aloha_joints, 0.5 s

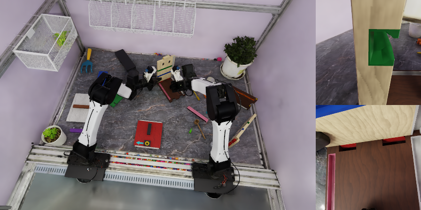R joints 19 124 82 -14 -24 1, 473 -74 28, 37 53 -77, 49 -81 -32, 0. L joints -20 142 76 57 36 6, 519 9 47, 54 -83 -13, -84 -55 1, 12. Camera -160 -30 888, 50 3 -87, 10 -100 2
[-0.349, 2.483, 1.320, 0.992, 0.629, 0.109, 0.13, 0.336, 2.172, 1.440, -0.248, -0.411, 0.010, 0.00]

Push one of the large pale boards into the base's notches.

[-0.372, 2.478, 1.311, 0.989, 0.717, 0.113, 0.00, 0.336, 2.190, 1.439, -0.264, -0.399, 0.011, 0.00]
